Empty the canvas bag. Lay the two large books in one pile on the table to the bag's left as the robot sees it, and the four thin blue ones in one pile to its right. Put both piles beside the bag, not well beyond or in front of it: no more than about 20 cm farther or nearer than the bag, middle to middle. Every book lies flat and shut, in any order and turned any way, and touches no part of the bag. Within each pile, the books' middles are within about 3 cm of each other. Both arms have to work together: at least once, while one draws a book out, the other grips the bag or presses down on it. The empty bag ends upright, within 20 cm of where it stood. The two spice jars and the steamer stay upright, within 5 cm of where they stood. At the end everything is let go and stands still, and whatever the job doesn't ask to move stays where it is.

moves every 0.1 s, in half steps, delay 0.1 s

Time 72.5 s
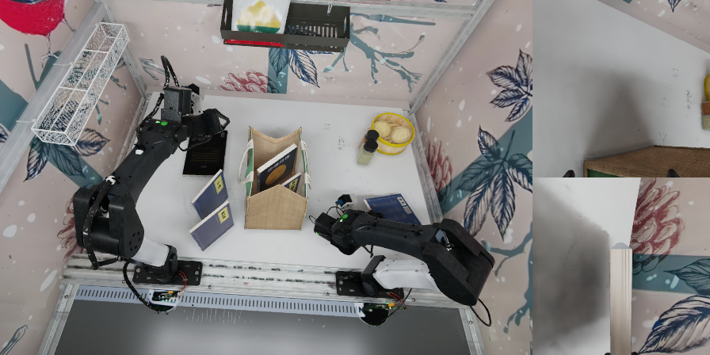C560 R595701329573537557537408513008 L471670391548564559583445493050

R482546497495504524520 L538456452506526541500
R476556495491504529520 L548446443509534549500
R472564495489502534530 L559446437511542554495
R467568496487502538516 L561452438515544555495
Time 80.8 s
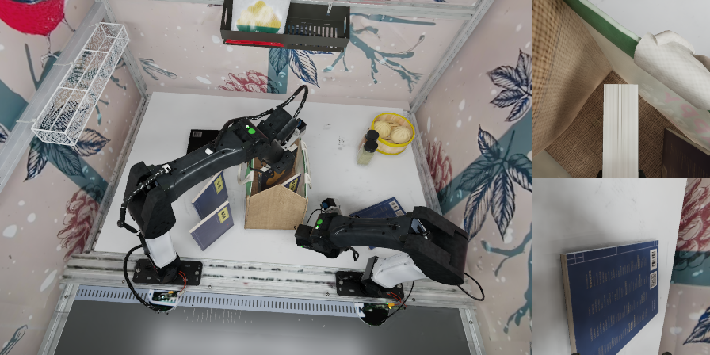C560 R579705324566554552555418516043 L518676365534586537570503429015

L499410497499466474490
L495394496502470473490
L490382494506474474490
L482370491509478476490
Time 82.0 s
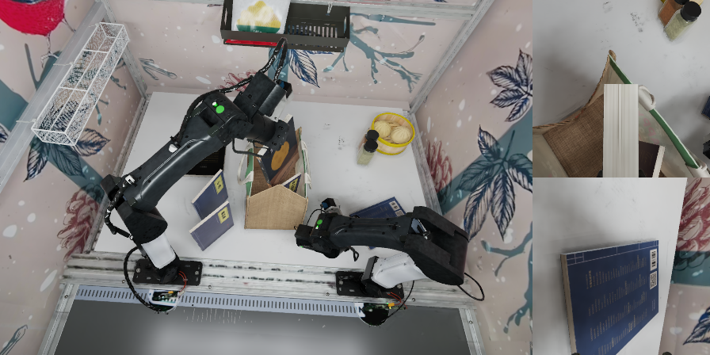C560 R579705324566554552555418516043 L513640363547575546581483444015

L458336486507478443490
L466344487502472434490
L474350490495468429490
L481366488493470431490
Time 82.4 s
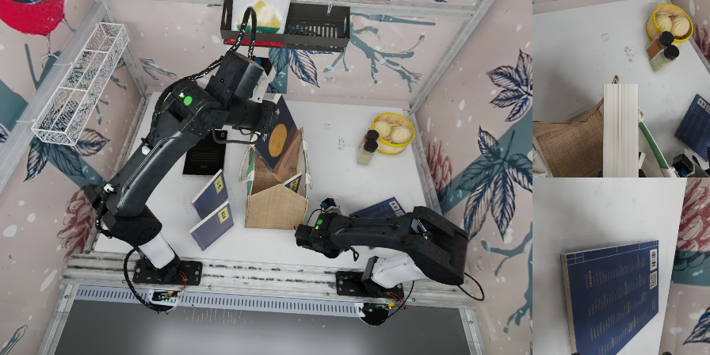C560 R579705324566554552555418516043 L507626363554566552583466456015

L487374490492472432490
L487390489495478442490
L487396489499482448490
L487402490508486458490
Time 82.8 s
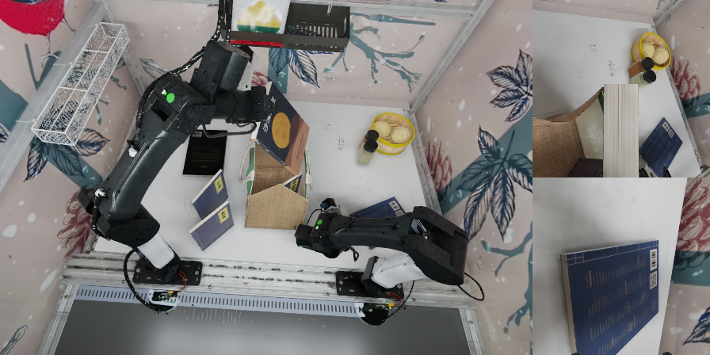C560 R579705324566554552555418516043 L506619364559560554580447472015

L485406490513490466490
L487410490518494470490
L488412491519496473490
L489418489518498475490
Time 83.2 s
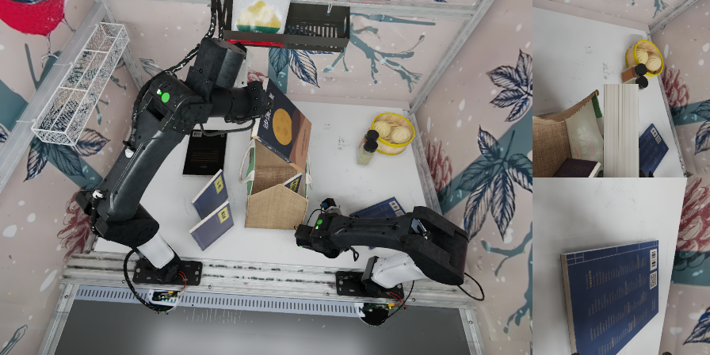C560 R579705324566554552555418516043 L505618364559559555579443475015

L491420490518498477490
L491420490518498477490
L494420489518498475490
L493426491518498477490
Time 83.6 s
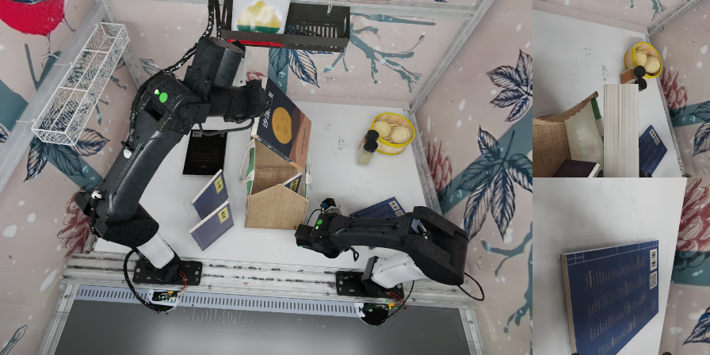C560 R579705324566554552555418516044 L505617364560558555578443475015

L493428491517498479490
L493428491517498479490
L493428491517498479490
L493428491517498479490
L493428491517498479490
L493428491517498479490
L493430491517498479490
L495442492514500482490
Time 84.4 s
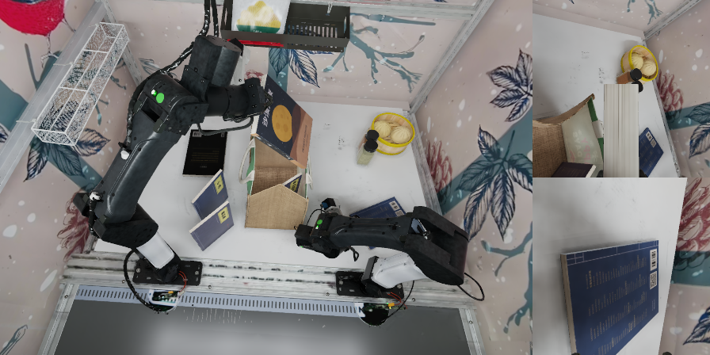C560 R579705324566554552555418516044 L505612363562553557576440474015

L500462496509500488490
L504484501504500495490
L507496505
L509500505
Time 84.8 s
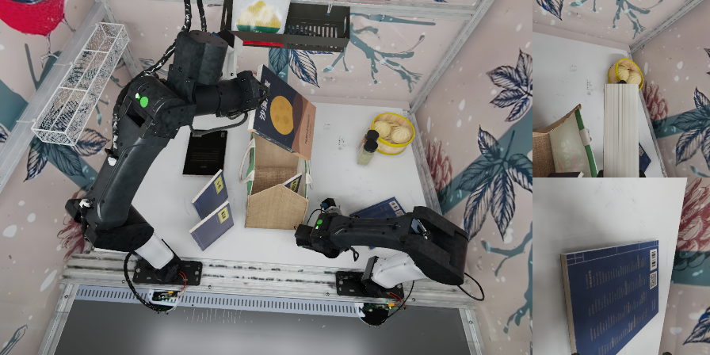C560 R579705324566554552555418516044 L503607362564548560573438472015

L509502505
L509502505
L509502505
L509502505
L509502505
L508502507
L506502507
L506504507
L506504507
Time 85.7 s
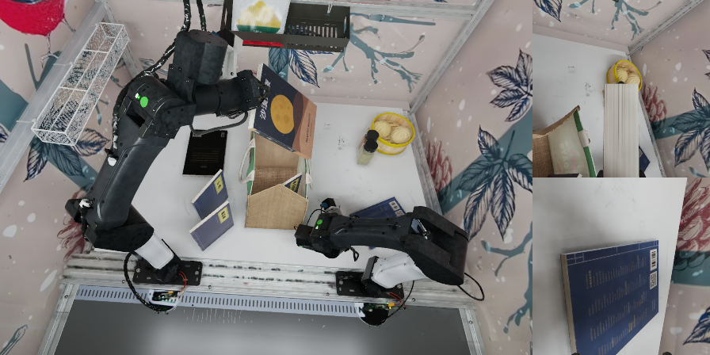C560 R579705324566554552555418516044 L504607362564548560573437472015

L504504506
L499504514498492495490
L493502523495484492490
L480510535489472485490
L464514542483462483490
L445528554476448478490
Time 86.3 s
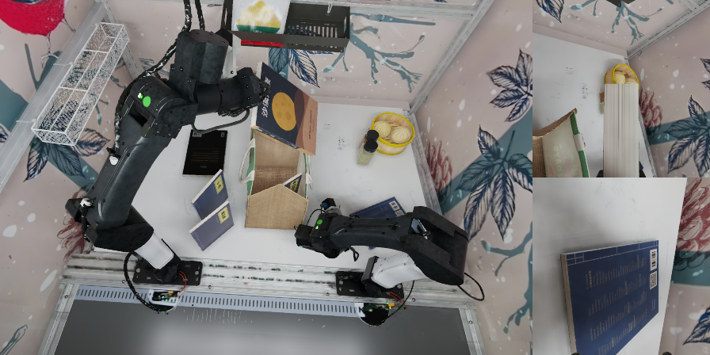C560 R579705324566554552555418516044 L503608365562547563571432481015

L431530557474440473490
L421536560474434468490
L416536562477432465490
L416538562480430462490
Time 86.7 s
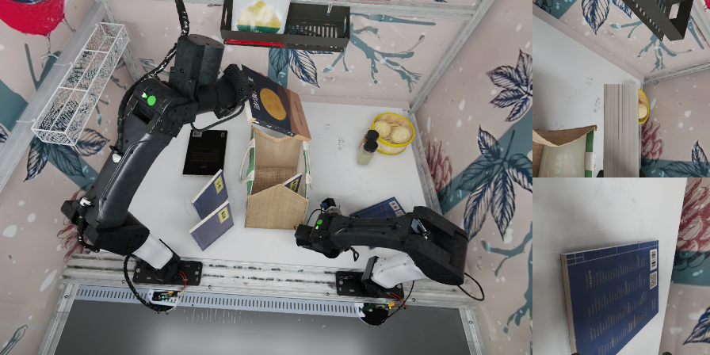C560 R579705324566554552555418516044 L493616374547551572564424513015

L414540561482430463490
L412544562487430463490
L409546563488430463490
L400560564493432469490
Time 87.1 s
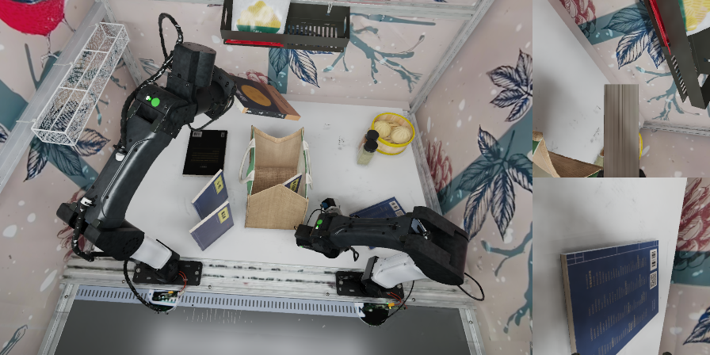C560 R579705324566554552555418516044 L480625384529554579542418540015

L395568567497432475490
L390580562499444491490
L391586559501454503490
L398590548502470518490
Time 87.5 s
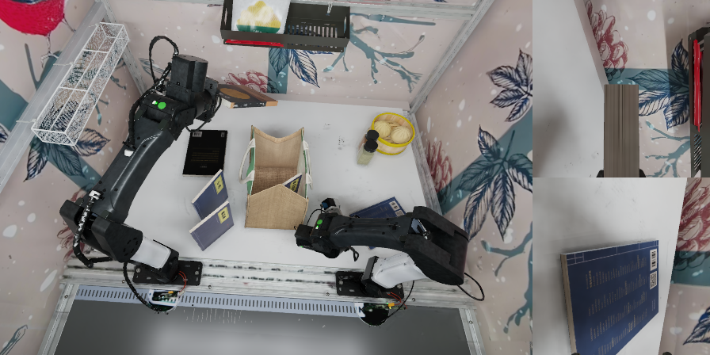C560 R579705324566554552555418516044 L465641395508557582523419554015

L405594540501482530490
L410600532497496540490
L414604527493504545490
L424598520492506542490
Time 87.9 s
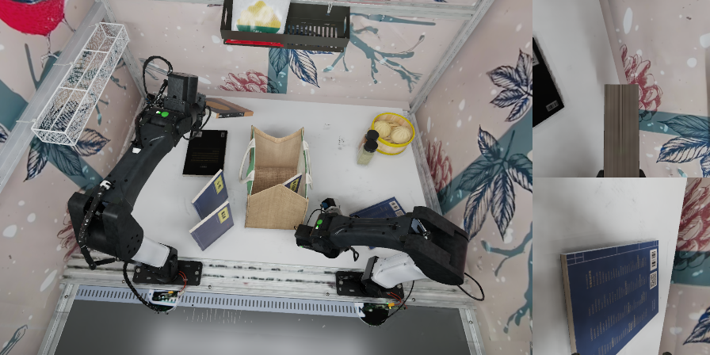C560 R579705324566554552555418516044 L450660400494561579530426560015

L437594514490508537490
L460582510492506525490
L474574505493502517490
L487560501495500509490
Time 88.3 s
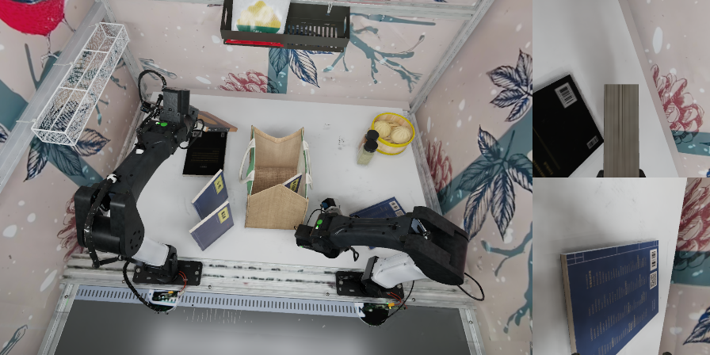C560 R579705324566554552555418516044 L442673401488563576540432562015

L490548498495500507490
L490542494492500505490
L490542487489500506490
L490538487489500506490
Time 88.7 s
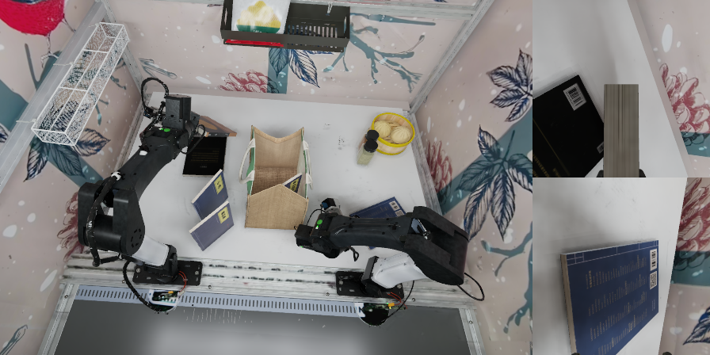C560 R579705324566554552555418516044 L442677401488563576540433562015

L491534490489500506490
L491530490489500506490
L492526493492500505490
L492526493492500505490
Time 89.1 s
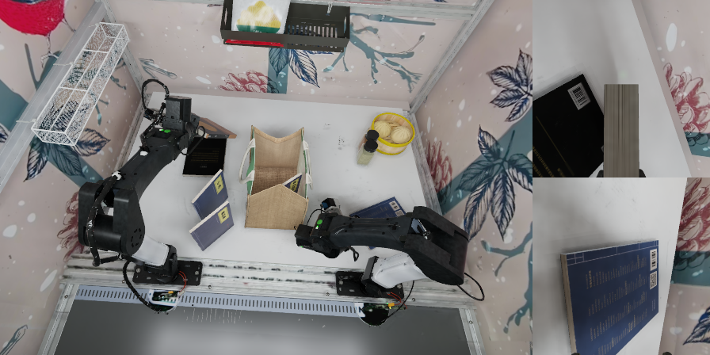C560 R579705324566554552555418516044 L442678400488564576540433563015

L492526493492500505490
L492526493491500507490
L491526490489500506490
L491526490492500505490
L491522490492498505490
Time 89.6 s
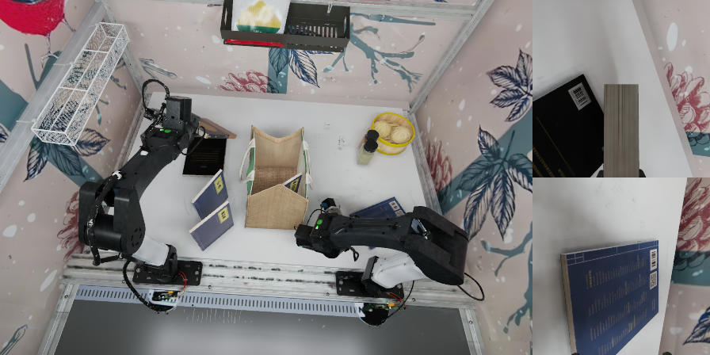C560 R579705324566554552555418516044 L442679400488564576541434563015

L493522491492498505490
L492518493492498503490
L492518493492498503490
L492518493492498503490
L492518493492498503490
L492516493492498503490
L492516493494500504490
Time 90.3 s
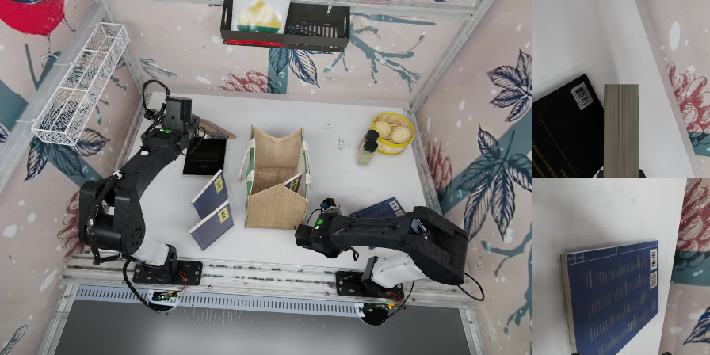C560 R579705324566554552555418516044 L442680400488565575541434563015

L493512491494500504490
L495510492494500504490
L497510492494500504490
L497510492494500504490
L497510492494500504490
L497510492494500504490
L497510492
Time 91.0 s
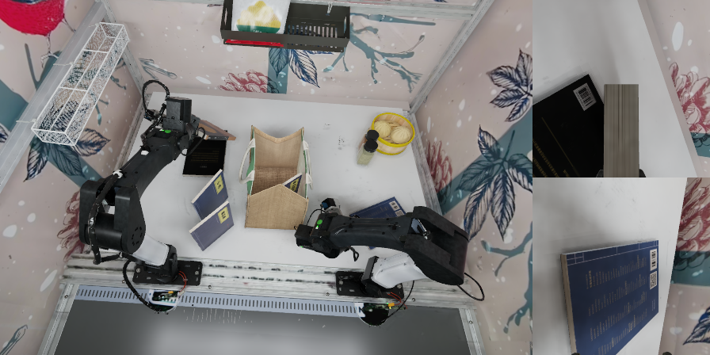C560 R579705324566554552555418516044 L441680400487565575541435564015

L496508494
L495506496
L497504497
hold
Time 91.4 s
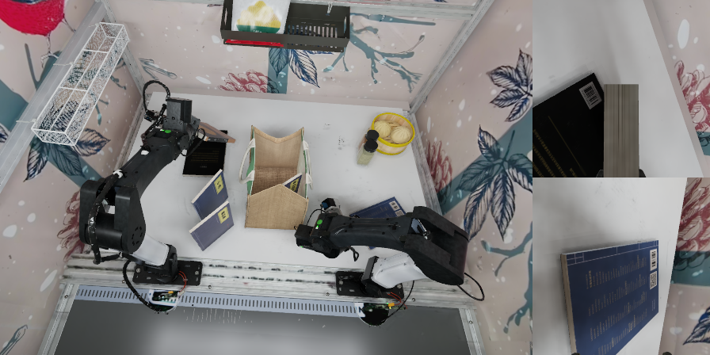C560 R579705324566554552555418516044 L441681399487567573542437565015

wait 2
R500494506506496502500 L500496506504498500490
R499488513511494504500 L502494511510500497490
R499478519521492512500 L505510508505502498515
R501470524530492522500 L507526503501504498515
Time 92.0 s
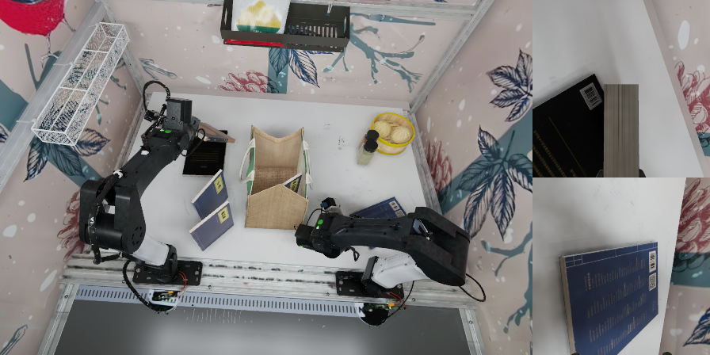C560 R579704325564554555557419514044 L441682399487566574542436565016

R506462528540498535500 L502534494501506498522
R507454533547504544500 L497548480498508499510
R506454534549512551500 L489564468496508499516
R505456536547518555500 L488560463501508498511
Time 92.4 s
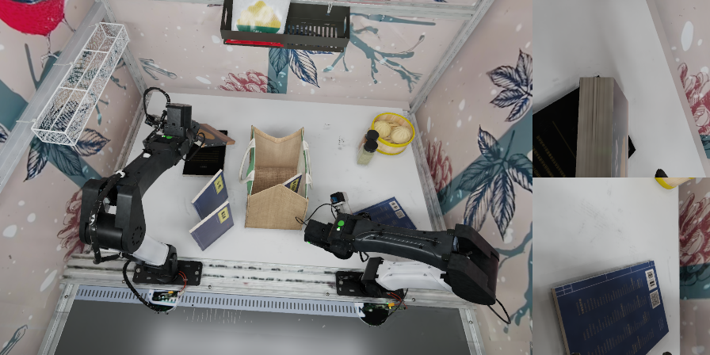C560 R580697329551555566574433497044 L439689398486566574542437565043

R501460537541522559500 L490556466504508495518
R496462539538524562500 L490556470508508497512
R489456545536526563500 L490560475508506497509
R480452550536524568500 L491560479507506498500
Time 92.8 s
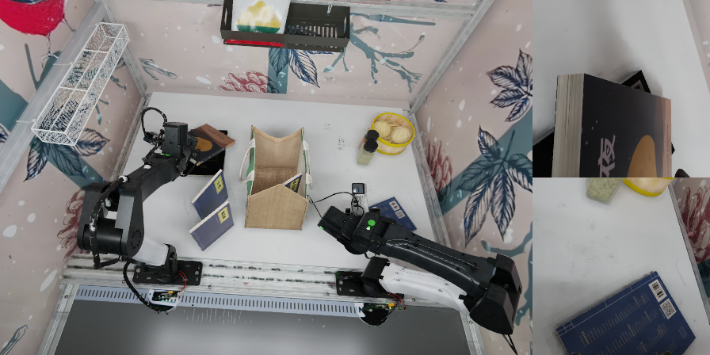C560 R582691333546556569588459475044 L435701390486567573542438566061

R475440559538522573500 L499562487503506497500
R474434563539520575500 L505570493499508497500
R473424571543516577500 L504572467486510499500
R470416576545512578500 L496566438475512499500
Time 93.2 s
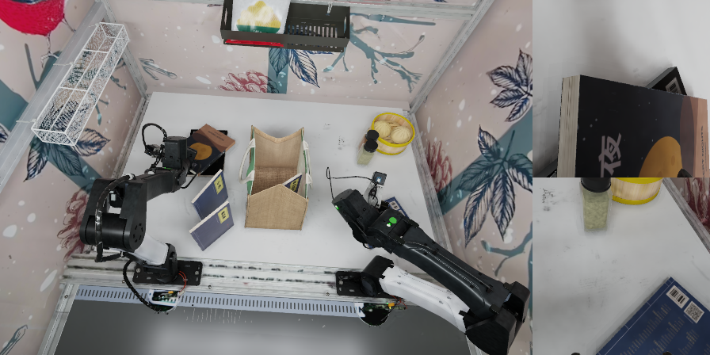C560 R583684339539557572590494456044 L434712387486569571542439567063

R472404583547504578500 L488530420472510500500
R472390590551498578500 L480508407468508500500
R475376593557490574500 L488488403461510506500
R475366593562482567500 L495484402454512512500
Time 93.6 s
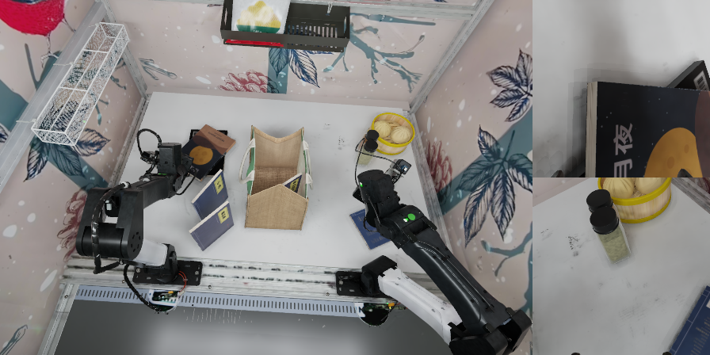C560 R584675349528556578580531449044 L430709379486572568544443570063

R480364591564476557500 L514480403451522515500
R482360585563470548500 L523472406453528521500
R483360577563466537500 L535468400455534521500
R485356571564462529500 L538468397453538521500
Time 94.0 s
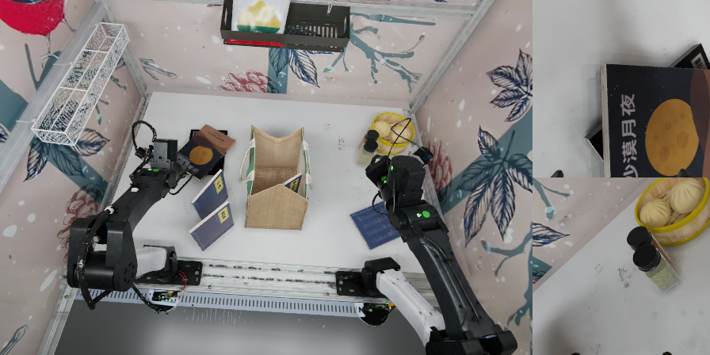C560 R587663359514544589569560460044 L433699371488578561555454570063

R488368564559460519500 L536464390455542523492
R492372555558462512500 L535458387455546523492
R493380545554464506500 L536454379456552524490
R494388536549466500500 L534452374456558524494
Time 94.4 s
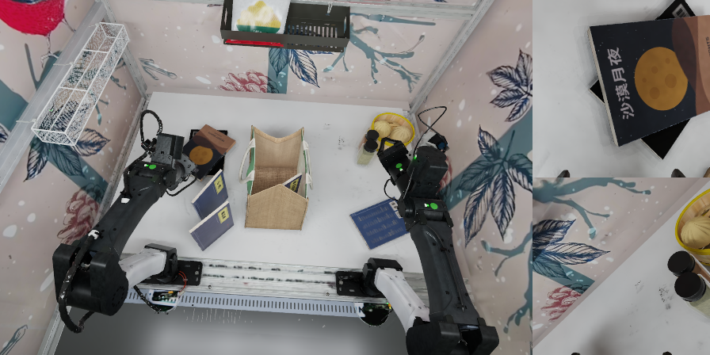C560 R590656368501533594565572474044 L441687361493583555573467559053

R496392526546472497500 L536454368458566525492
R496402522542476492500 L537454366460574525494
R496418516535482492500 L535464372462578526493
R498428510529488492500 L532474379466580527495
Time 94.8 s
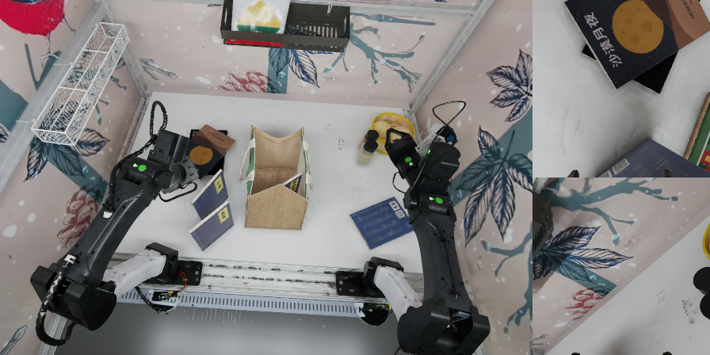C560 R592652371494525597564575485044 L449674348502587550592479533043

R502436507525494490500 L526486388468580526494
R502442505523496492500 L523492395470580527500
R502446505523498492500 L522494404474580524500
R503448503520498493500 L525496409476580523500
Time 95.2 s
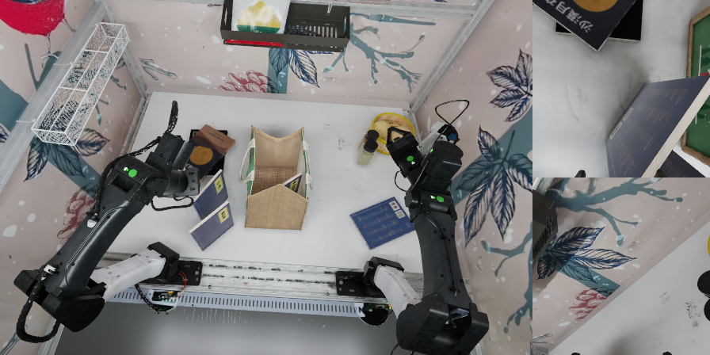C560 R593651372493525597564576485044 L455669337510590542600491495038

R505450504519498495500 L524496415479580520500
R505454504517500494500 L524496417480580518500
R505456504517500496500 L523496425483576515500
R505460504514500497500 L523496430486572514500
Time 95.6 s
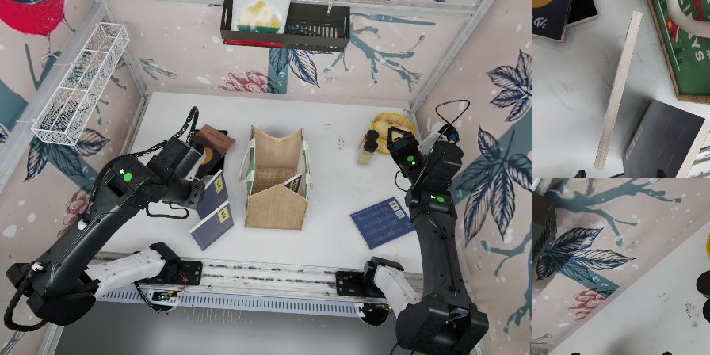C560 R593651372494525597564576485044 L460665329518592535591498458038

R505462504514500497500 L522498438487564510500
R507462505513502499500 L522498444490556509500
R507460503514502497500 L515498455491544507500
R507460503516502498500 L513498462493536506500
